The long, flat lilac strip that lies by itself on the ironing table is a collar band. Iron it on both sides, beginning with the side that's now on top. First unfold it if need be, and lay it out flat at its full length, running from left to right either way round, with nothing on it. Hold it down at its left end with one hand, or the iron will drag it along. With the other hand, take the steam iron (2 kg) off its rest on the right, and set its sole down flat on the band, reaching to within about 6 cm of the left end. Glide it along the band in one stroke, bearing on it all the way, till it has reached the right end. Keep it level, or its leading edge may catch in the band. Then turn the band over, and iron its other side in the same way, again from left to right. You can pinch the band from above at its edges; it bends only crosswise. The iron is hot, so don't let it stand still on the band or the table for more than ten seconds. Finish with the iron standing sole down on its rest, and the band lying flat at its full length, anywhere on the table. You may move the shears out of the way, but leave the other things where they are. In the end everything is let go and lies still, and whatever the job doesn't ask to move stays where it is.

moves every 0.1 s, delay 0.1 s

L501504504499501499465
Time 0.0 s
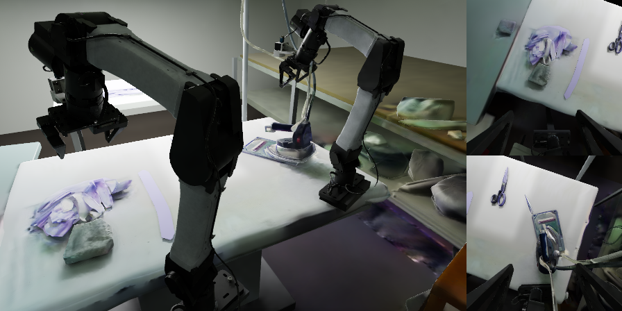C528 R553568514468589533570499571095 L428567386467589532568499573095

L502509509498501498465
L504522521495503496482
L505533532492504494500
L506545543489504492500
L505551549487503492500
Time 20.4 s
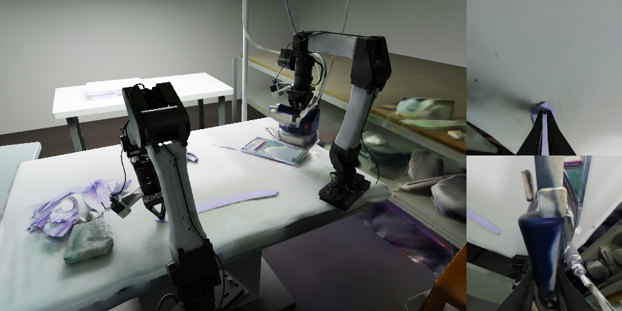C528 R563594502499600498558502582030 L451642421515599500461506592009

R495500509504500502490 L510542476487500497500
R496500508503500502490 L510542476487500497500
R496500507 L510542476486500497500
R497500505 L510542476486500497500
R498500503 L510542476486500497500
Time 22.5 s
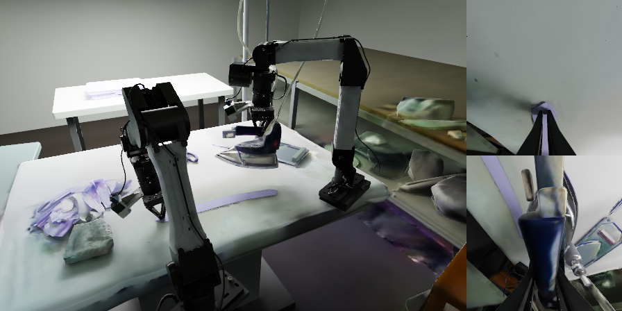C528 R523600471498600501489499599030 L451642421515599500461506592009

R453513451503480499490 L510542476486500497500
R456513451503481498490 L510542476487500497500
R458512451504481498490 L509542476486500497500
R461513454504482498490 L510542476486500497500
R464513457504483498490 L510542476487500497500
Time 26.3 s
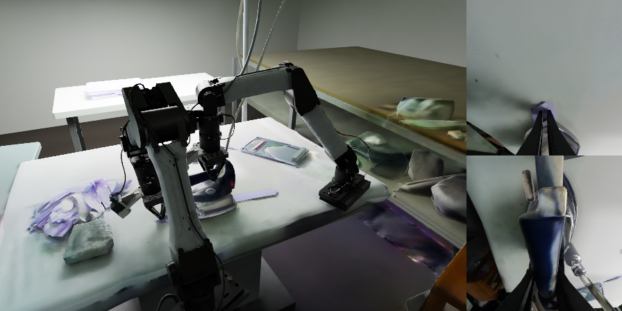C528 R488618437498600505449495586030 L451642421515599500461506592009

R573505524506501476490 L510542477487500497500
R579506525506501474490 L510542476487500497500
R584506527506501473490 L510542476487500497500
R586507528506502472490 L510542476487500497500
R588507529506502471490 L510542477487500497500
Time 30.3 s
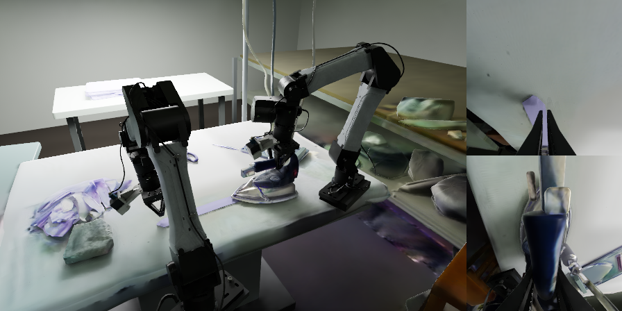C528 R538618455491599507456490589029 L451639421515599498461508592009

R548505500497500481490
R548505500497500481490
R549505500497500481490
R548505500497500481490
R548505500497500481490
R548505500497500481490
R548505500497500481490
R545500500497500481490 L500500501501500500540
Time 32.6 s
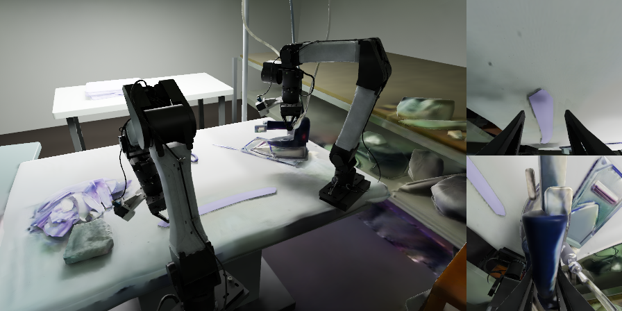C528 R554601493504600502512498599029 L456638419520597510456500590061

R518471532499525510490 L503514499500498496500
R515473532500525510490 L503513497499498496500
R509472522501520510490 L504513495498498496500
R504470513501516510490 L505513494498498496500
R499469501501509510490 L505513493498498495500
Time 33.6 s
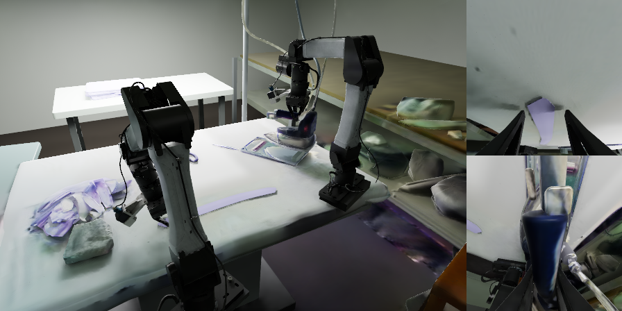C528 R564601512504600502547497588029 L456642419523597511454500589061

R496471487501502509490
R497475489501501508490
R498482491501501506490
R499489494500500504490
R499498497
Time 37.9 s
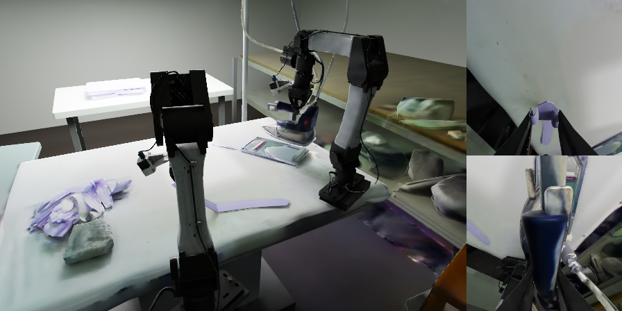C528 R563594509496600501548501588029 L469616427493600504488495599037

L512437513499529530490
L512440514501529529490
L513444514503530528490
L514446516505531527490
L515448518508532525490
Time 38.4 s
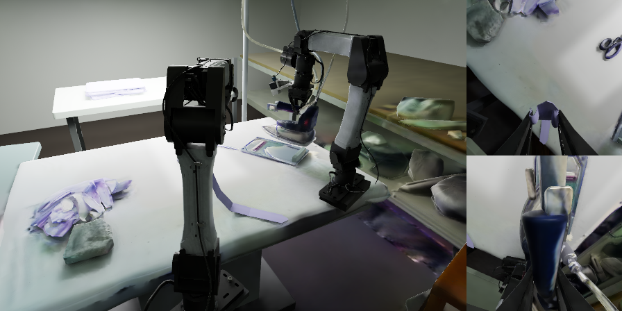C528 R563594509496600501548501588029 L481596434466593515528495596037

L516446521511533523490
L518443523514534521490
L520439526517535519490
L523438528519536517490
L525439530520536516490
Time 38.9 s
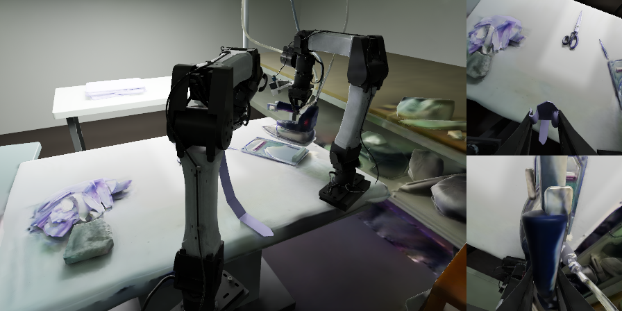C528 R563594509496600501548501588029 L492584439459583538567498575037

L527442530521536515490
L529446530521536514490
L532448530521537511490
L536447531522537508490
L541447531523539504490
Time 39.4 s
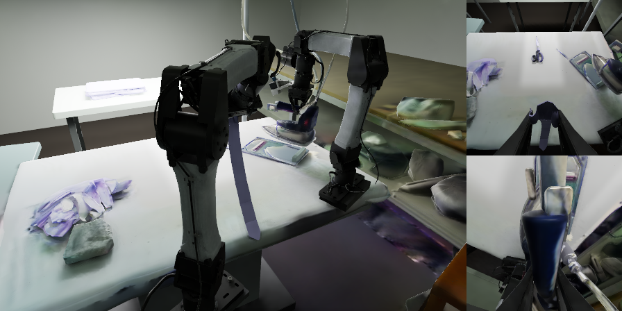C528 R563594509496600501548501588029 L503571446473569567592499538037

L545447530524540502490
L548446530525541500490
L549444529526541499490
L550444529526542498490
L549444530526542497490
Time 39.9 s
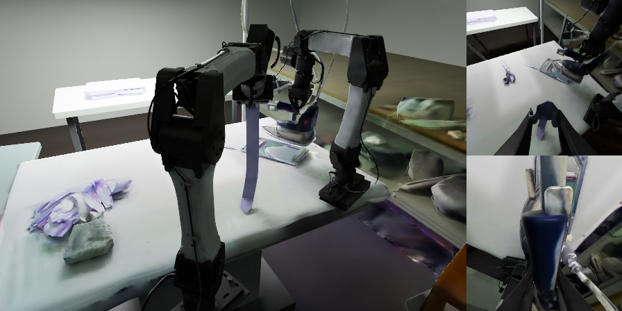C528 R563594509496600501548501588029 L519562454509557582600496492037

L552449532525542496490
L556451534524543494490
L560452535524543493490
L560451533523543491490
L559453531523543490490
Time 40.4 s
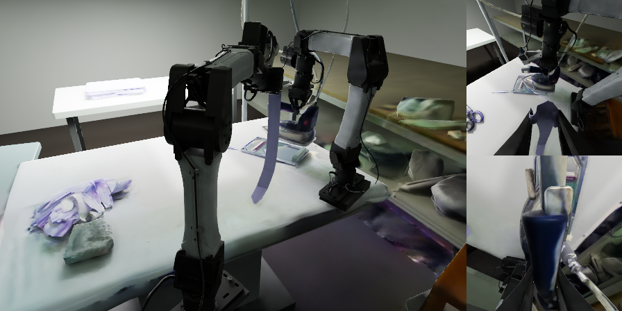C528 R563594509496600501548501588029 L536557466550544575585492448037

L557456528522542490490
L544460519520535492490
L532464511517527493490
L517468501514518495490
L507470497513511496490
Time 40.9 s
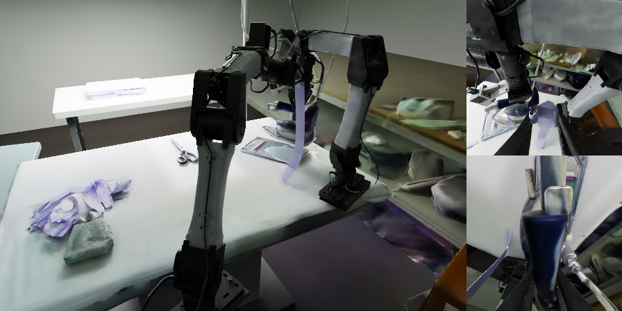C528 R563594509496600501548501588029 L555552477579530553558491419037

L501474497511507498490
L499477500511505498490
L498477501511504498490
L497478502511503498490
L497479503510502499490
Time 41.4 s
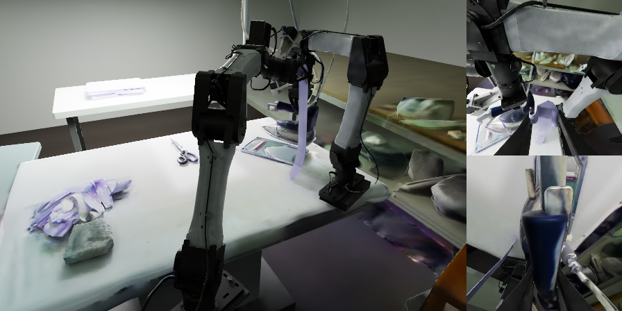C528 R563594509496600501548501588029 L556550476583527548552492415037

L498484503508501499490
L500491502505501499490
hold
L500503501
L500505501
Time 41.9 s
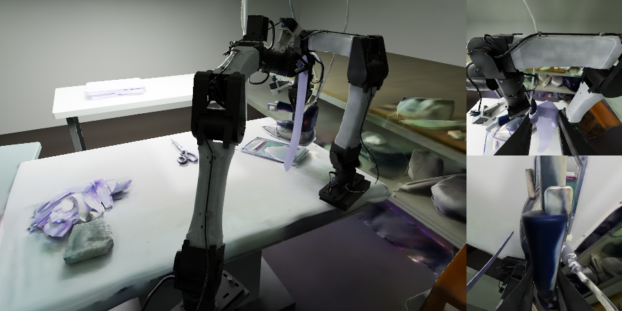C528 R563594509496600501548501588029 L556544476585521549550499413037

L500506501
L500506501
L500506501
L500506501
L500505501
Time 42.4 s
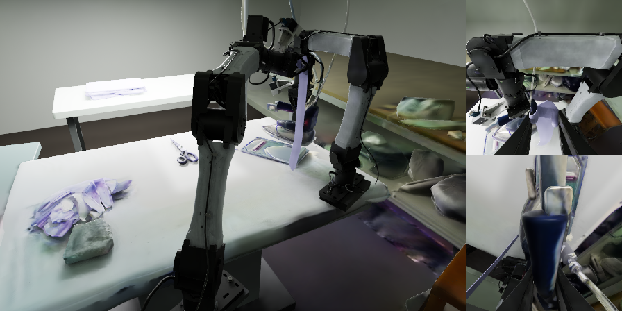C528 R563594509496600501548501588029 L556544476585521548550499413037

L499503501
hold
hold
hold
hold
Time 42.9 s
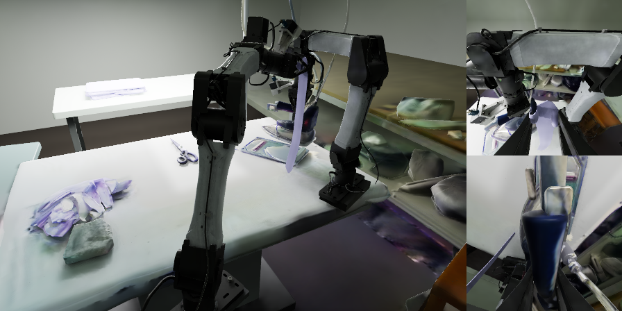C528 R563594509496600501548501588029 L556545477585522548550498413037

hold
hold
hold
hold
hold
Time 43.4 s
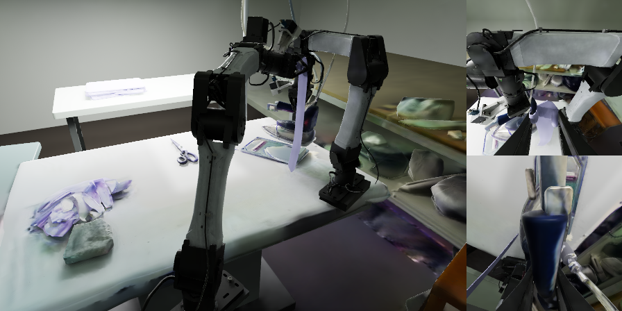C528 R563594509496600501548501588029 L556545477585522548550498413037

hold
hold
hold
hold
hold
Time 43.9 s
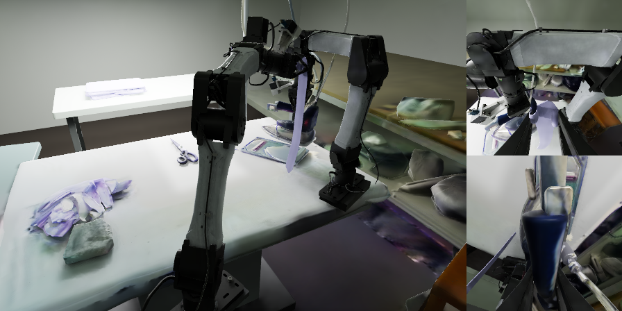C528 R563594509496600501548501588029 L556545477585522548550498413037

hold
hold
hold
hold
hold
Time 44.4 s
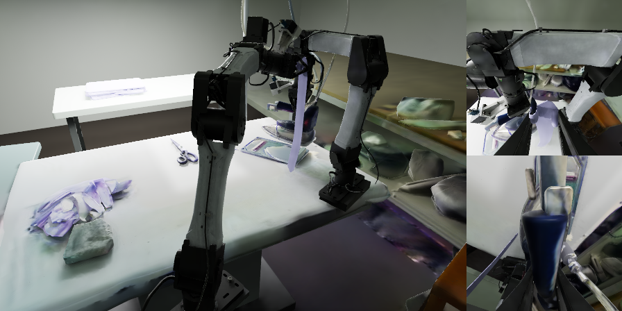C528 R563594509496600501548501588029 L556545477585522548550498413037

hold
hold
hold
hold
hold
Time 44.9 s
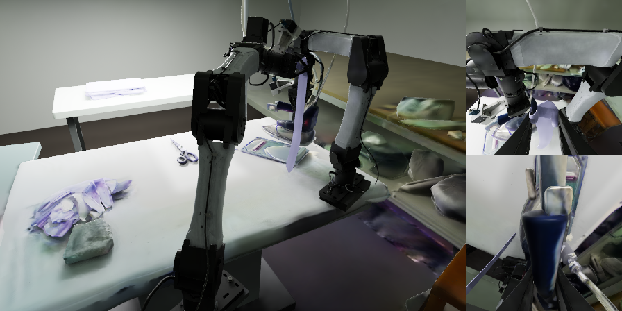C528 R563594509496600501548501588029 L556545477585522549550498413037

hold
hold
hold
hold
hold
hold
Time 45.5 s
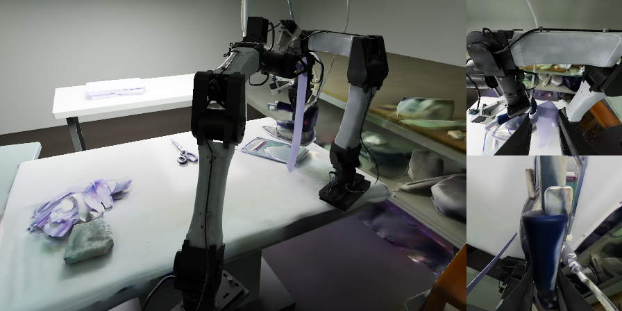C528 R563594509496600501548501588029 L556545477585522549550498413037

hold
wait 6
L495503497
L490506494
L474510483500500501490
L461501471504500500490
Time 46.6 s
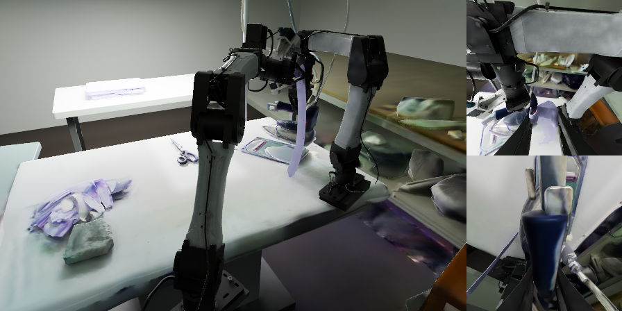C528 R563594509496600501548501588029 L554553478584527548551494414037

L450492459507502500490
L448484455512504500490
L452491456513506501490
L458506458511507502490
L463520461509507503490
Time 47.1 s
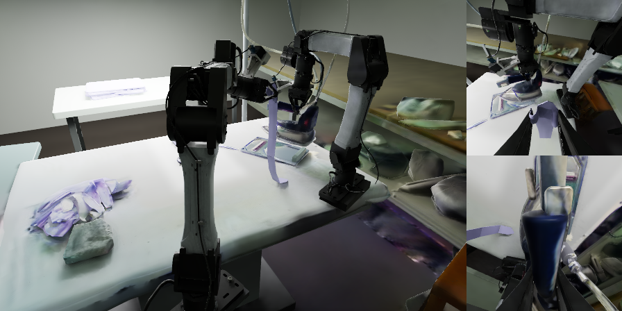C528 R563594509496600501548501588029 L531563466580531551556490418037

L465528463508508503490
L465528464509508503490
L464526465510508503490
L465525464510508503490
L466526464510508503490
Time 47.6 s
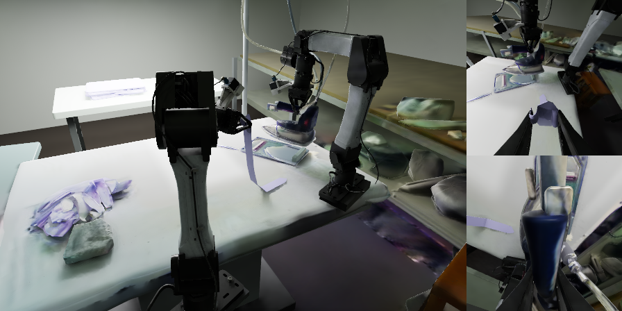C528 R563594509496600501548501588029 L512583454579536550556490418037

L467529463508508503490
L467531463507508503490
L467533463506508504490
L467538463504509503490
L468544463502509502490
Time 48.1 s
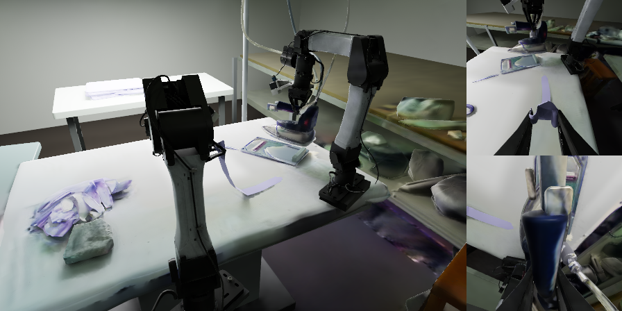C528 R563594509496600501548501588029 L493599443576540551557496418037

L469546462501508502490
L470543462502508501490
L470541463503507502490
L471540466502507502490
L471537469502506503490
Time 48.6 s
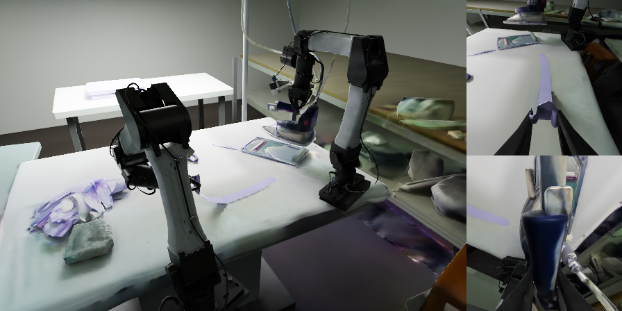C528 R563594509496600501548501588029 L476621431576545547555495417037

L479525477502506503490
L486514483503506503490
L496501491503505501490
L502495495502504500490
L504493497500503498490
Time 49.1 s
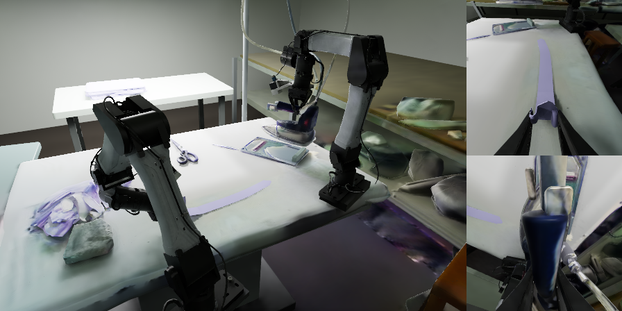C528 R563594509496600501548501588029 L467633424575548545552499415037

L504492497499502497490
L504492498499502497490
L505492498499501497490
L504494498499501497490
L504495498499500497490
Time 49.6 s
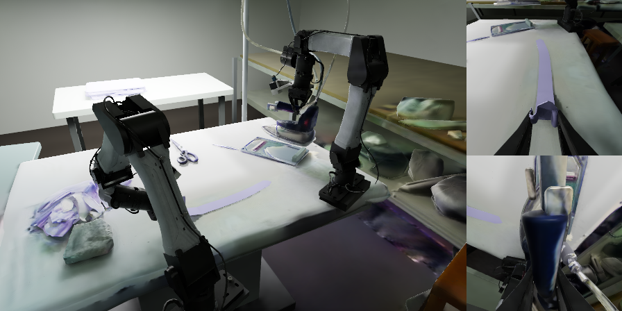C528 R563594509496600501548501588029 L467632424575548544551500414037

L503496499
L502497500
L501498501
L501498502
L500498502
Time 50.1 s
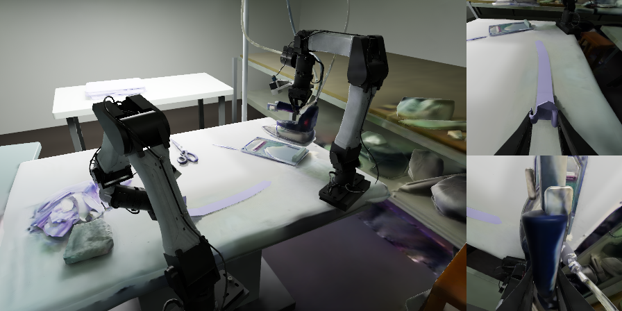C528 R563594509496600501548501588029 L468631423577548543550498414037

L500498502
L500498502
L500499502
L500499501
L500499501501500500540
L500500501500500500540
L500500501500500500538
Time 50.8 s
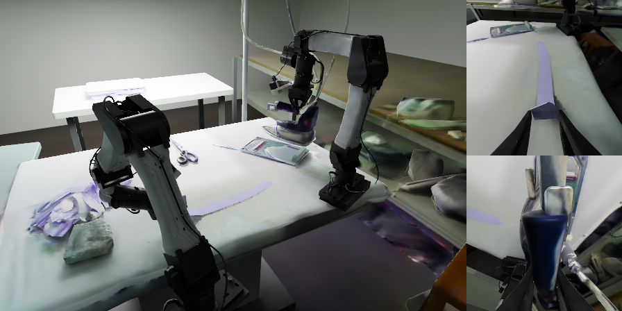C528 R563594509496600501548501588029 L468631423577547544551498414058

L500500500500500500505
hold
hold
hold
hold
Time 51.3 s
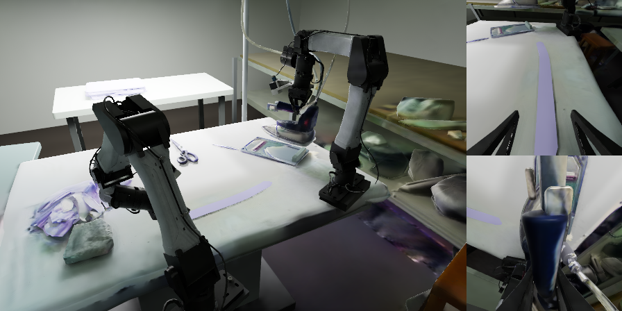C528 R563594509496600501548501588029 L468631423577547544551498414079

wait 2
L494499497498500504500
L488499494496500508500
L479497488492501514500
L470496482488500520500
L469494480487500520500
L473496479487500519500
L483500482489500512500
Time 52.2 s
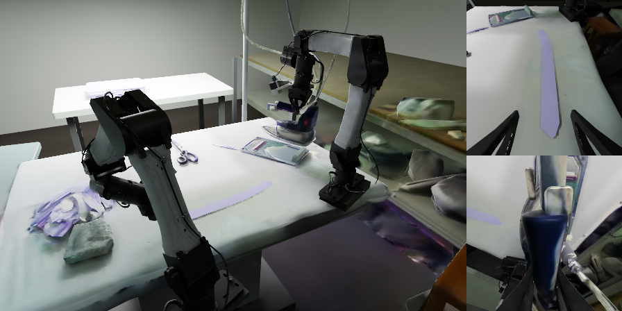C528 R563594509496600501548501588029 L460629421568560541551501414079

L490502485491500508500
L493502489493500505500
L494500492495500504500
L495499493496500504500
L495499494497500504500
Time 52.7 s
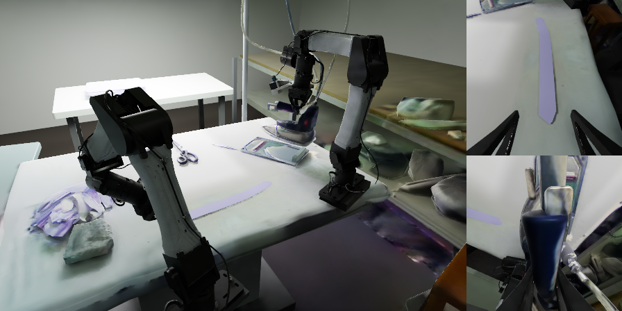C528 R563594509496600501548501588029 L458630418565567537550499413079

L496499495497499503500
L497498497
L499499498
hold
hold
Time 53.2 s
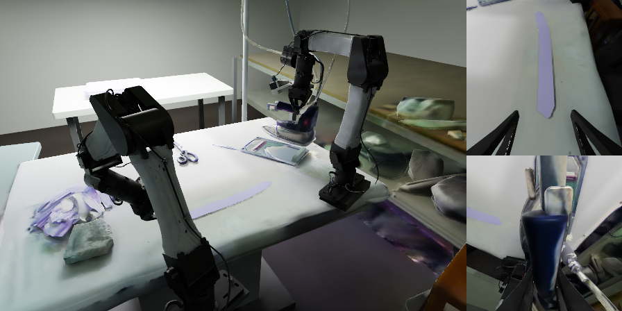C528 R563594509496600501548501588029 L457629417563570535551498414079

hold
R496500497501498500490 L501505500501500500460
R492501493501496500490 L501510499501499500460
R481503482501489499490 L503519499501499500460
R471504473502483499490 L504528499501498500469
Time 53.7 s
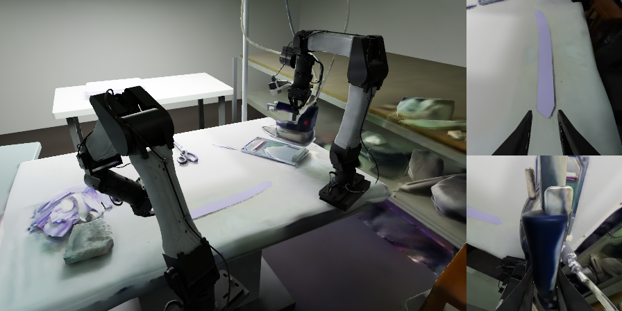C528 R562594508497600501546500589029 L457630417562570535551498414035

R459505461503477500490 L504530502501499500479
R453504455503474501490 L504531504501499500494
R451504452504472501490 L503529505
R452503453505472501490 L506528504
R452506454505473500490 L505521503
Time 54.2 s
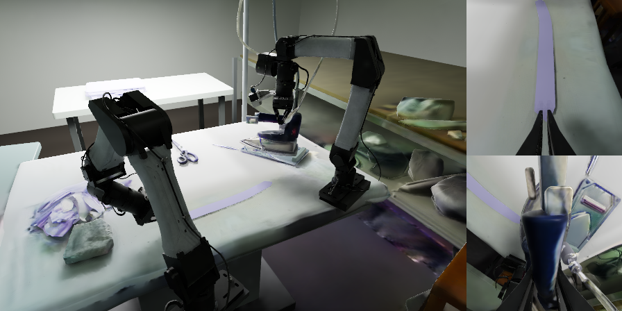C528 R543597491497600502510499599029 L457637416561570537553499415009

R451509455506474499490 L505516503
R448512456506476498490 L504516500499501499500
R445510458508476500490 L504519497497502500500
R443505459509478503490 L503527492494503502500
R442502459509479506490 L502533488491504504500
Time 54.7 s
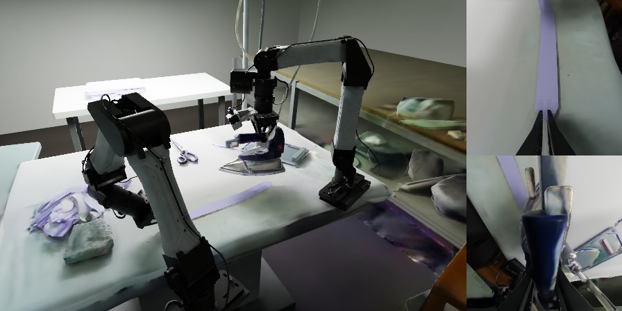C528 R525603468501600501471499596029 L456640417559571537553500415009

R444501457509481507490 L501538485489504506500
R447503455509482506490 L500543482487505507500
R451505456509483504490 L499546480486505508500
R453506458509483504490 L498550478485506509500
R465513474509489503490 L499549478485506509500
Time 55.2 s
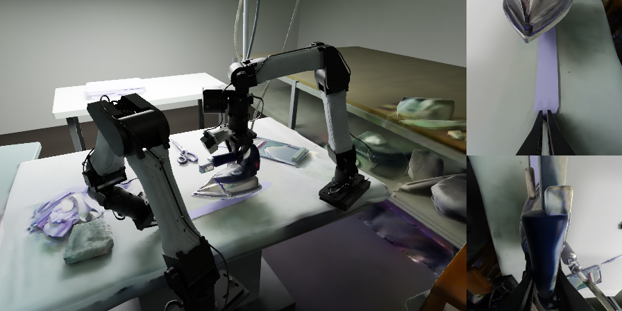C528 R505609445497600505445494583029 L456641416559572536553500415009

R475518489510494502490 L499548478485506509500
R482515501510498502490 L499548478485506509500
R484510507510500501490 L499549478485506509500
R483506507509500502490 L499548478485506508500
R481511505508500501490 L499548478485506508500
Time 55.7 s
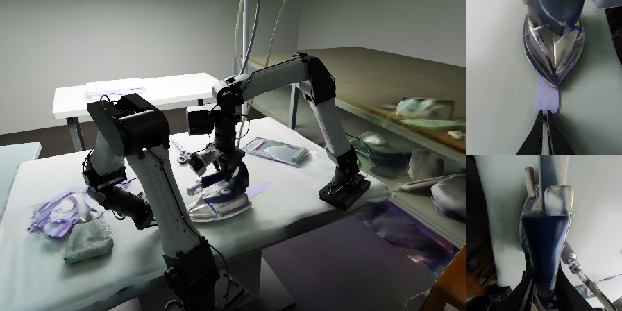C528 R497617436498600506438494578029 L456641416558573536553500415009

R485515505508500500490 L500548478485506508500
R490518506507500499490 L500548478485506509500
R494518506507500499490 L499549478485506509500
R495518506506500499490 L500548478485506509500
R495518506506500499490 L500548478485505508500
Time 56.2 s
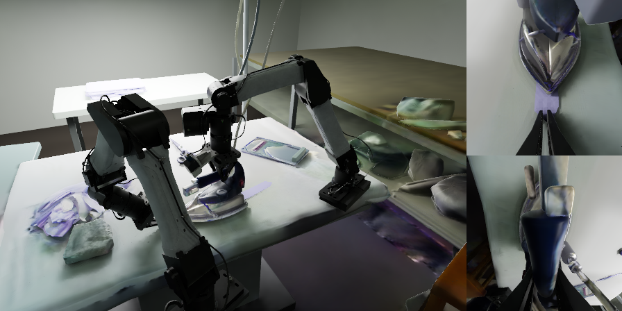C528 R495618436498600508438493578029 L456641416558573536553499415009

R495518506506500499490 L500549478485505508500
R495518506506500499490 L500548478485506508500
R495518506506500499490 L500548478485506508500
R495517506506500499490 L500548478485506508500
R495517506506500499490 L500548478486506509500
R495517506505500499490 L500548478486506509500
R495516507505500499490 L500549478486506509500
R495516506505500499490 L500548478486506508500
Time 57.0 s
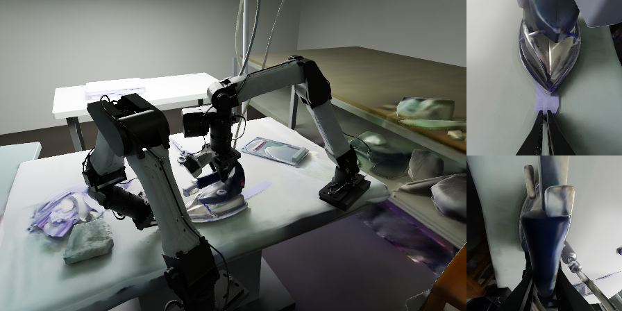C528 R495618436498600509438491578029 L456641416558573536553499415009

R495516507505500499490 L500548478486506508500
R498515508505500497490 L500549478486506508500
R502515510506500496490 L500548478486506508500
R510513513507500494490 L500548478486506508500
R518511516508500491490 L500548478486506508500
R525509520509500489490 L500548478486506508500
R533508523510500487490 L500549478486506508500
R538507525510500486490 L500548478486506508500
R546506529510500485490 L500548478486506508500
R552506533510500484490 L500548478486506508500
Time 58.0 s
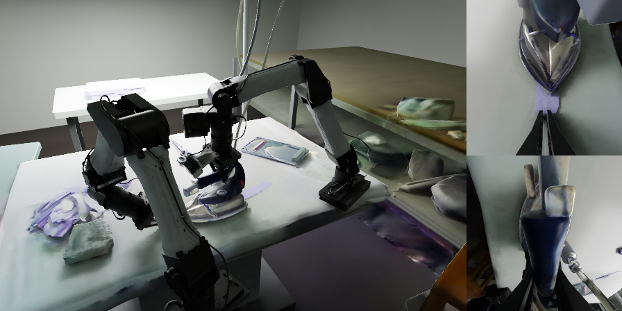C528 R495618436497599510438491578029 L456641416558573536553499415009

R558506536511500483490 L500548478486506508500
R563507539511500482490 L500548478486506509500
R568508542511500480490 L500549478486506509500
R570508543511499479490 L500548478486506508500
R569508543511499479490 L500548478486506508500
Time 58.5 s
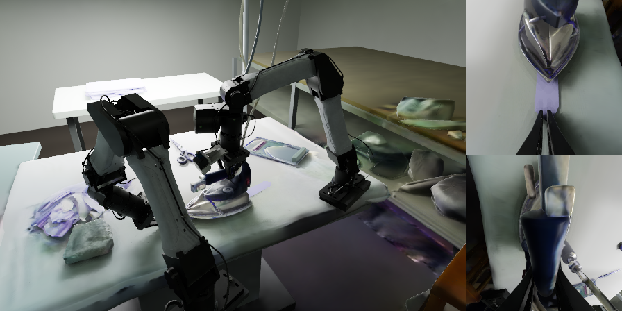C528 R501617439493599509438489578029 L456641416558573536553499415009

R568507542511499480490 L500548478486506508500
R567506541511498480490 L500548478486506509500
R567506540510498481490 L500548478486506509500
R567506541510498480490 L500548478486506509500
R567506541510498481490 L500548478486506508500
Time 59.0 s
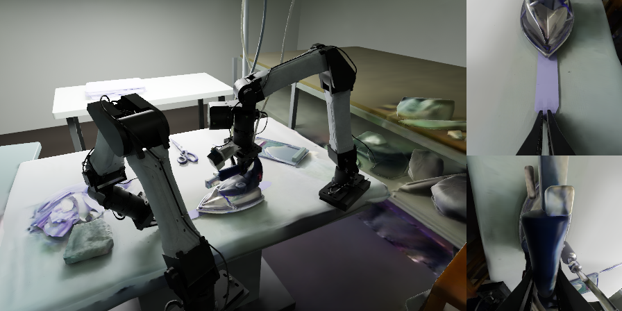C528 R510618446494599509438489577029 L456641416558573536553499415009

R567506540510498481490 L500548478485506508500
R566506539510498481490 L500548478486506509500
R566506538510498481490 L500548478486506508500
R565506538509498481490 L500548478486506508500
R565505537509497482490 L500548478485506508500
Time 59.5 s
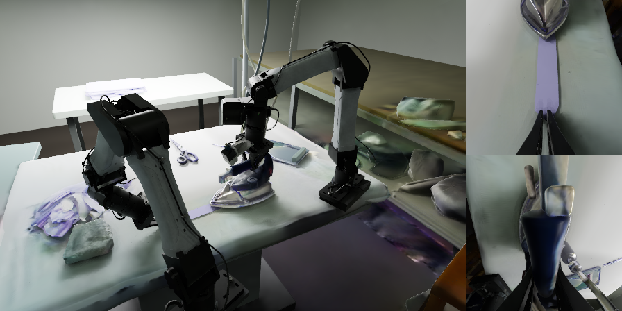C528 R519618453495599510436489576029 L456641416558573536553499415009

R565505537509498482490 L500548478486506508500
R565505535509498482490 L500548478486506508500
R564505534508498482490 L500548478486506508500
R564505533508498482490 L500548478486506509500
R563504531507498483490 L500548478486506508500
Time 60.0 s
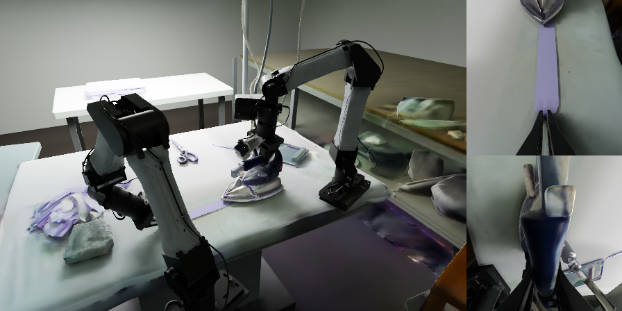C528 R528618461495599511436489576029 L456641416558573536553499415009

R564505530507498483490 L500548478486506509500
R563505529507498483490 L500548478486506509500
R562505527507498484490 L500548478486506509500
R558504523506497484490 L500548478486506508500
R554504520506497484490 L500548478486506508500
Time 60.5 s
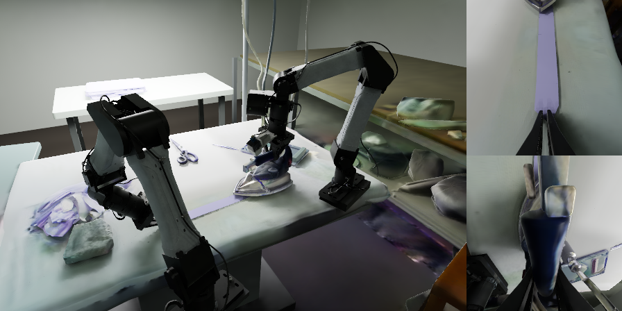C528 R537618469495599512435488575029 L456641416558573536553499415008

R542505514504497486490 L500548478485506508500
R533505508502497489490 L500548478485506508500
R525506504500497492490 L500542481487505507500
R521507502499498495490 L500535484489504506500
R520507501499498495490 L500527488492503505500
